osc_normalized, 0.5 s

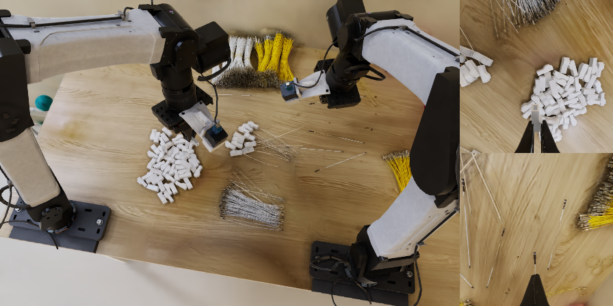R 337 -208 75, 13 4 -99, 94 32 14, 0. L 197 71 86, -24 -10 -97, -75 65 12, 9. Camera -102 -63 704, 40 6 -91, 16 -99 0

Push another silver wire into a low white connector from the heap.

[0.089, 0.249, 0.089, 0.077, -0.177, 0.160, 1.00, 0.020, 0.062, 0.072, 0.013, 0.229, 0.525, 1.00]
